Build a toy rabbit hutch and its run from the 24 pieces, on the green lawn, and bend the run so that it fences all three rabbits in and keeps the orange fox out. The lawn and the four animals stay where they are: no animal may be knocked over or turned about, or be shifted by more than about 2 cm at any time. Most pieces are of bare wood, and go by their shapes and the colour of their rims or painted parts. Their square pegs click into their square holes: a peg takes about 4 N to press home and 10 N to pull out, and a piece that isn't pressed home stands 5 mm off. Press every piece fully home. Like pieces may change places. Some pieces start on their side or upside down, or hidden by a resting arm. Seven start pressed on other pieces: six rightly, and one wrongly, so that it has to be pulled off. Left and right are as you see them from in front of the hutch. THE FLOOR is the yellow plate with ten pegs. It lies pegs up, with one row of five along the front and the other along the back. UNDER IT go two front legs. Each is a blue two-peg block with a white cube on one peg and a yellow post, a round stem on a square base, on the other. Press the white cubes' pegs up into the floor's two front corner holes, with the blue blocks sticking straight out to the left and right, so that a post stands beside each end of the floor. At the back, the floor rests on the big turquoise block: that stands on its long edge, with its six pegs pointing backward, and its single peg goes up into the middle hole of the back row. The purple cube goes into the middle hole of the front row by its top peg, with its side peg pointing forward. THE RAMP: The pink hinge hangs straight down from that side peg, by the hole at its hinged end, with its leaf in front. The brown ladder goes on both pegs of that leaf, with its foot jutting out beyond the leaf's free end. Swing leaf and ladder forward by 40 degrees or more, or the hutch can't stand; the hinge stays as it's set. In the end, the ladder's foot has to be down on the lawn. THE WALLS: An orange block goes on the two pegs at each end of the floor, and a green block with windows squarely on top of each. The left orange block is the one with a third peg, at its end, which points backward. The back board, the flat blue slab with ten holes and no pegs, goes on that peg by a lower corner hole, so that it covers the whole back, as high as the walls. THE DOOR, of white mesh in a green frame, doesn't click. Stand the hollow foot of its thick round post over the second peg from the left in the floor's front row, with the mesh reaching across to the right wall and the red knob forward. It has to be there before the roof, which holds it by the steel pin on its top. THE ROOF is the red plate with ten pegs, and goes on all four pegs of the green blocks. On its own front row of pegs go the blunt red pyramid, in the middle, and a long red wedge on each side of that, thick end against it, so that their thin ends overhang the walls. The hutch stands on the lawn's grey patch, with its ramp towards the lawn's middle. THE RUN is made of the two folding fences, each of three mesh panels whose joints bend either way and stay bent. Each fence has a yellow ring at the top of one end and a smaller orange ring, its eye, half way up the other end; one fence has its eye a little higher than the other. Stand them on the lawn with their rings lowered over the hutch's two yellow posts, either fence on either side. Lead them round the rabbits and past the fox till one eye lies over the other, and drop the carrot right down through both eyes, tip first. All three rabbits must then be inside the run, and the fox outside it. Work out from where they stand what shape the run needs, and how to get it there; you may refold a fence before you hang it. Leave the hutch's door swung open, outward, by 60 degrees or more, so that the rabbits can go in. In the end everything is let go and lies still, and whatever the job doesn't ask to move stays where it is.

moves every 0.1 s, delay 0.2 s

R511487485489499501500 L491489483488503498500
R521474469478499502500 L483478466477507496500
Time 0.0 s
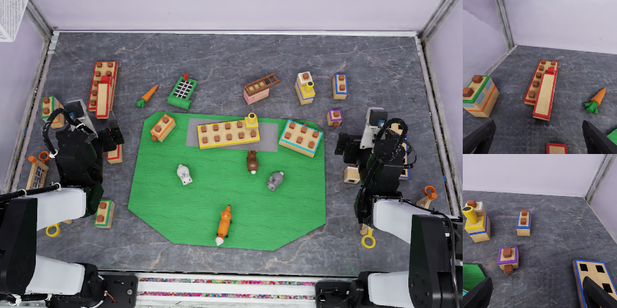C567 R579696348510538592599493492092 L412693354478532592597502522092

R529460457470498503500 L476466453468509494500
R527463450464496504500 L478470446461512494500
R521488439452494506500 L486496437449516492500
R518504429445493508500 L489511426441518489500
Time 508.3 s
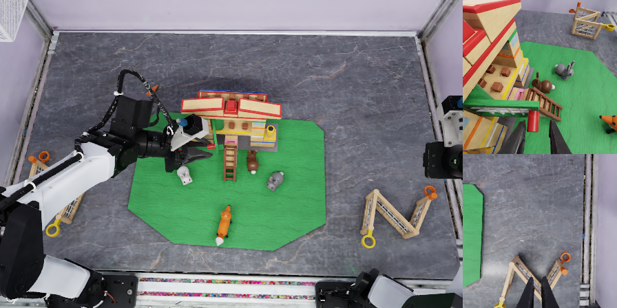C567 R599669316501592540600500498009 L486686328585551511514497401025

L502495503
L502497502
L501499501
hold
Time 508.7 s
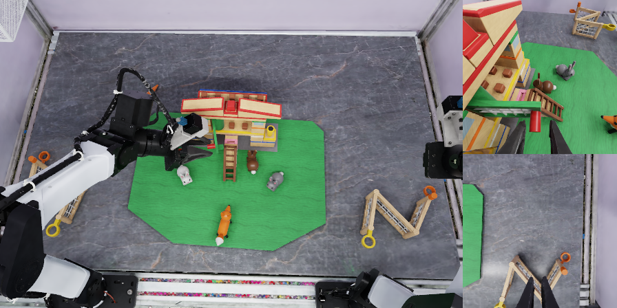C567 R599669316501592540600500498009 L487685328586550512514499401025

hold
L501498500
L501498500
L501498500
L501498500
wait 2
L494496496499500500500
L486494491497500501500
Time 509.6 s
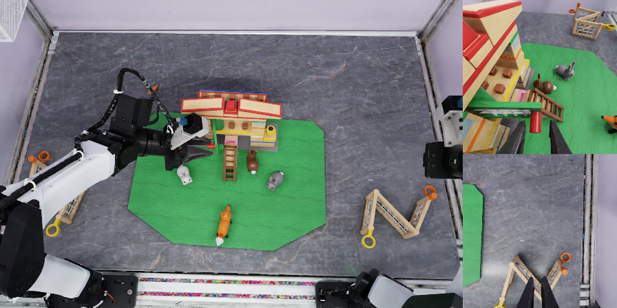C567 R599669316501592540600500498009 L487686329586550511514499401025

L482491482
L480486473
L484484465491498505500
L485488460480494511500
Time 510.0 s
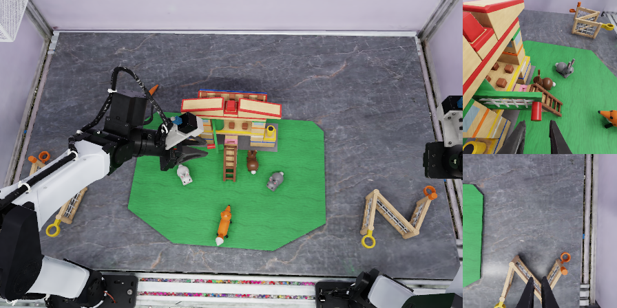C567 R599669316501592540600500498009 L483683327586550512515499401025

L489493473470479521500
L491494489465465531500
L491498498466450538493
L484505504469437543493
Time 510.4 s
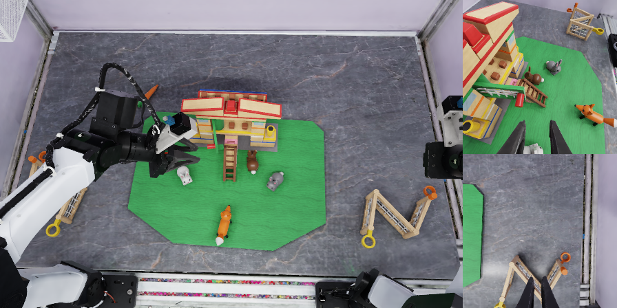C567 R599669316501592540600500498009 L482675321577562511526485405025

L485514510478431539492
L489517515489429535500
L494521509502434530494
L499520506512439526500
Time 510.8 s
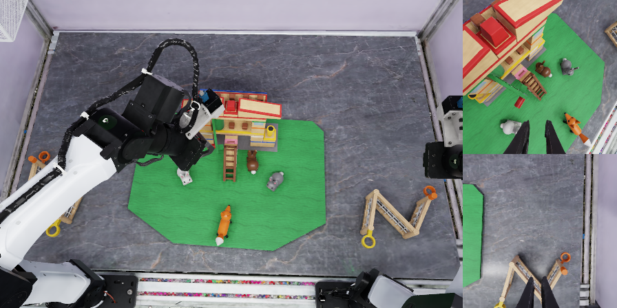C567 R599669316501591540600500498009 L488671322548584525568483428016

L508535500516453517500
L517545499518464510500
L506548502516475507500
L496546505513481506500
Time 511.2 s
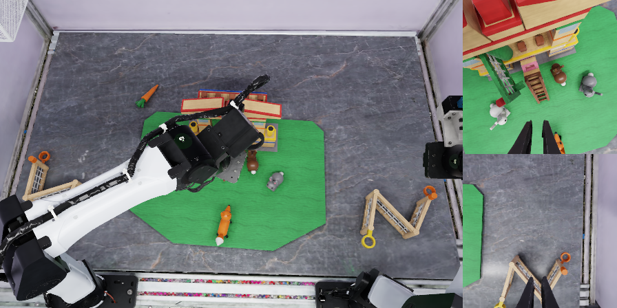C567 R599669316501591540600500498009 L498682319511589544595504468012

L489535509511486505500
L488527512510490504500
L487525510507493505500
L484527507505495507500
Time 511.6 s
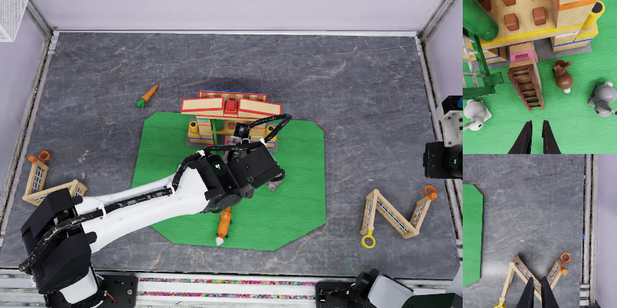C567 R599669316501591540600500498009 L500694318504586550597508479012

L485521505504496508500
L485513504504496507500
L486506505504496506500
L485504504504496506500
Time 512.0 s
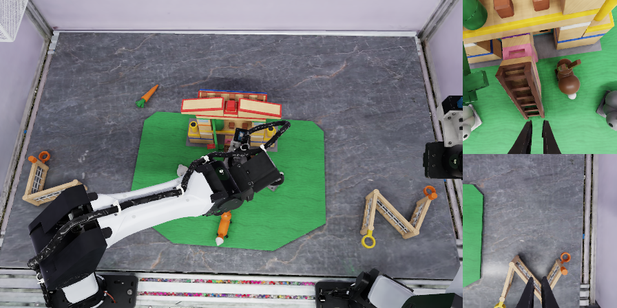C567 R599669316501591540600500498009 L500701319503586551598509481012

L484504503504496507500
L484504503504497507500
L485504503503497507500
L489503502503498505500
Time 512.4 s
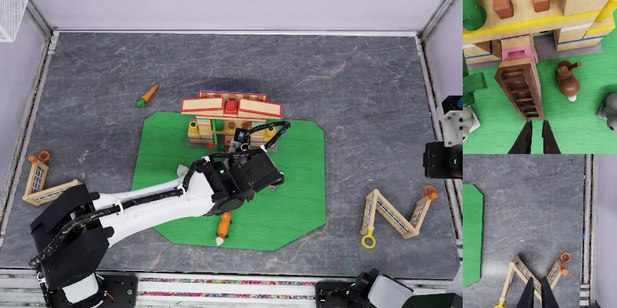C567 R599669316501591540600500498009 L499701319501585553598510482012

L493501502502498504500
L495501500
L498501499
hold
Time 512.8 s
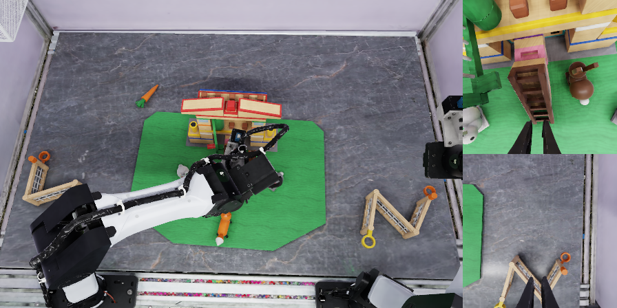C567 R599669316501591540600500498009 L496702320497583555598514485012

hold
L502499499
L502499500
L502499500
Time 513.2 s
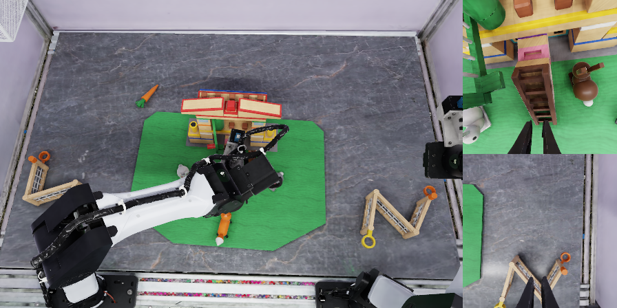C567 R599669316501591540600500498009 L496702320496583555598515485012

L502499500
L503499500
L502499500
L502499500
L502498501
L502498501
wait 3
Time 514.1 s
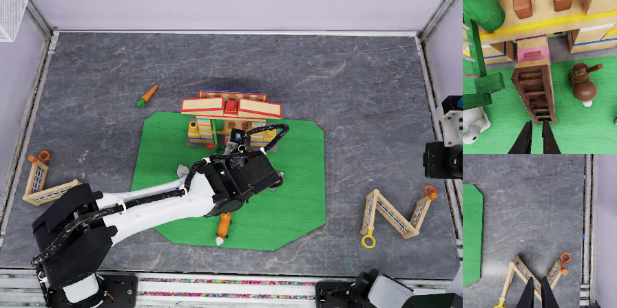C567 R599669316501591540600500498009 L496702320496583556598515485012

hold
L501505499
L502510499500501499500
L501514498
L500518498
L499519499
L499518501
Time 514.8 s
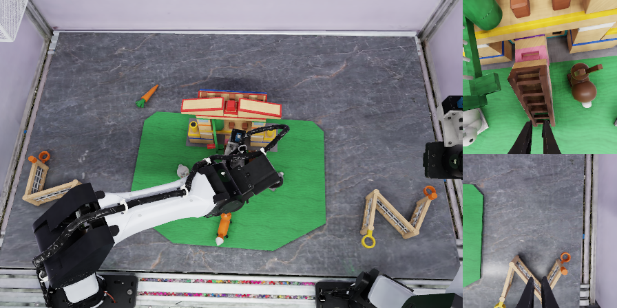C567 R599669316501591540600500498009 L496704320496583556598514485012

L499516501499500500500
L499515501
L496515499497501501500
L495516498497501502500
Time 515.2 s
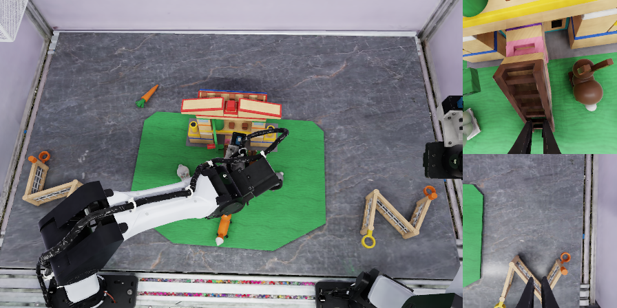C567 R599669316501591540600500498009 L497707320496583555598515485012

L495514498497500501500
L495512498
L495510498
L495510498
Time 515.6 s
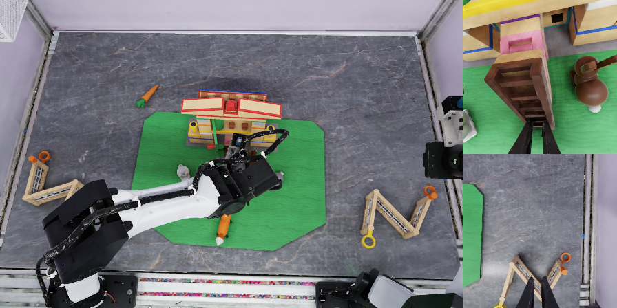C567 R599669316501591540600500498009 L497709320495584555598515485012

L496510498
L496510498
L496510498
L496510498
L495510498
L496510498
L496510498
L496510498
L496510498
L498505499499501500500
L500501500500501499500
L499497497
L499493494500501500500
L497486492499501501500
L496480490499501502500
L498470494500500500500
L502460497501500498500
L505461500503500496500
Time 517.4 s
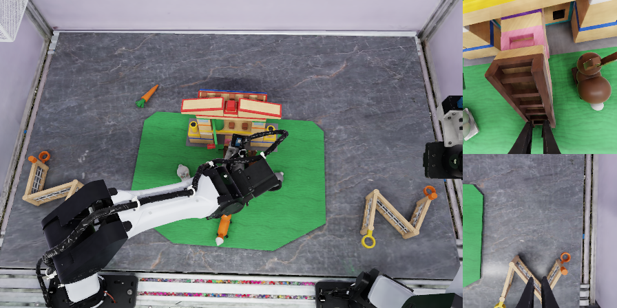C567 R599669316501591540600500498009 L496709320494584553597517485011

L505468500503500496500
L502478498502500497500
L502483498
L503483499502500497500
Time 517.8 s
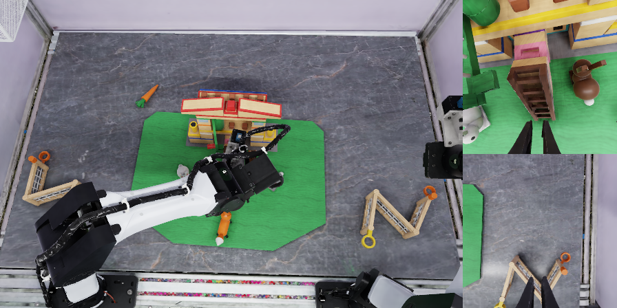C567 R599669316501591540600500498009 L496703320494584553597516485011

L504482499503500497500
L504483500503500497500
L504487500502500497500
L502493500
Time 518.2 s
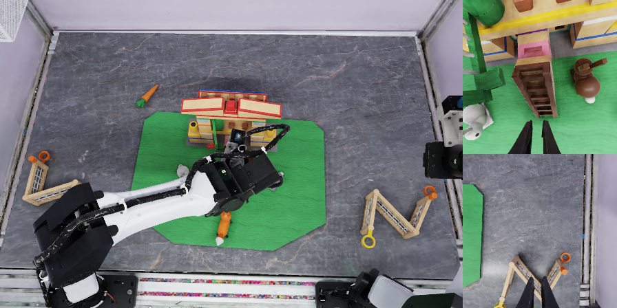C567 R599669316501591540600500498009 L496700319495584554598515485011

hold
hold
hold
hold
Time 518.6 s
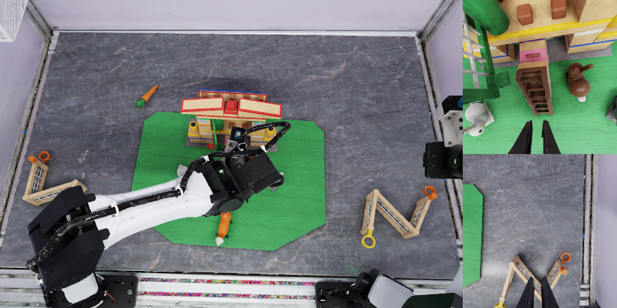C567 R599669316501591540600500498009 L497698319497584554598514485011

L483492495496503508500
L466482489492506516500
L447473486486514522500
L435467485482520525500
L425472486478524524506
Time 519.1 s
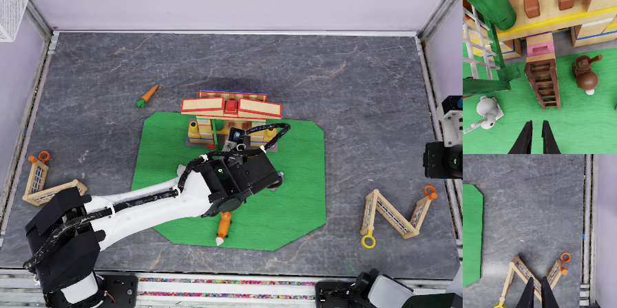C567 R599669316501591540600500498009 L491694317491585551595522479011

L423479484475526522506
L423487482472529518507
L423495479471531516500
L423500478471533513505
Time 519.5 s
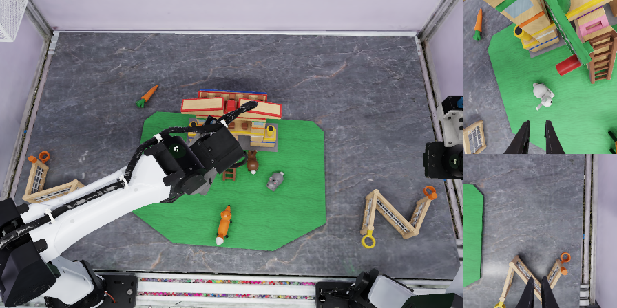C567 R599669316501591540600500498009 L468682317483590540584534458018

L426501479471534509500
L428502480473536505505
L429503481474537501500
L430507480476539497505
